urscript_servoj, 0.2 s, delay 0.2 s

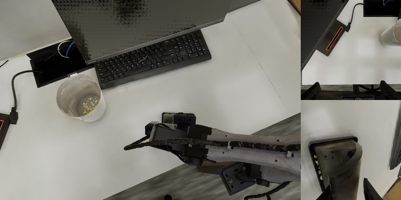R joints 52 90 44 -37 32 -17, 232 -157 43, 49 -23 -84, 77 -33 55, 42. L joints 13 77 98 -85 6 11, 272 354 314, 47 0 -88, 1 -100 1, 93. Camera 142 -8 761, 26 -11 -96, -39 -92 0
servoj([0.9133, 1.5657, 0.7727, -0.6386, 0.5653, -0.2906]) # right
rq_move(140) # right
servoj([0.2340, 1.3416, 1.7190, -1.4751, 0.1110, 0.1919]) # left
rq_move(0) # left

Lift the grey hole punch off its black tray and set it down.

servoj([0.9024, 1.5858, 0.7680, -0.6068, 0.5536, -0.2905]) # right
rq_move(141) # right
